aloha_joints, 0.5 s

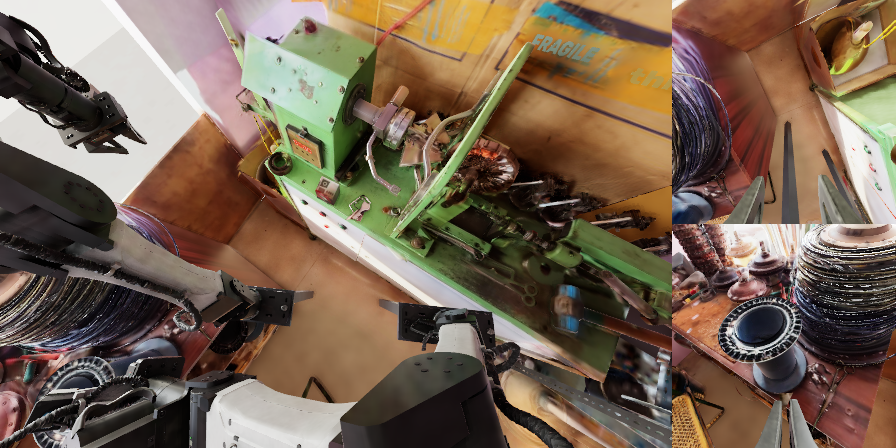R joints 105 118 82 10 6 14, -137 349 261, -13 89 -43, 98 6 -17, 6. L joints 40 112 110 -80 0 0, 308 485 288, 11 9 -99, 63 -77 0, 39. Camera 57 -2 666, 28 8 -96, 10 -99 -5
[0.695, 1.955, 1.927, -1.398, 0.004, 0.007, 0.41, 1.832, 2.062, 1.430, 0.178, 0.107, 0.239, 0.06]

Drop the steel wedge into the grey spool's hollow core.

[0.697, 1.963, 1.922, -1.398, 0.005, 0.002, 0.41, 1.849, 2.348, 1.779, 0.260, 0.008, 0.003, 0.04]
